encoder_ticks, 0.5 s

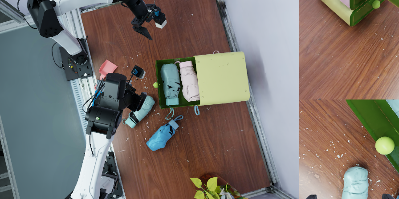R joints 63 100 99 -60 16 12, 237 49 225, 45 27 -85, 68 -72 14, 60. L joints 12 93 76 -52 39 58, 368 277 183, 41 -57 -71, -80 -60 1, 63. Camera 269 -38 915, 1 6 -100, 97 -25 -1
2760,3185,3174,1360,2233,2189,60,2187,3102,2907,1456,2496,2707,63

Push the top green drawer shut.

2703,3195,3038,1631,2320,2345,61,2187,3102,2907,1456,2496,2707,63
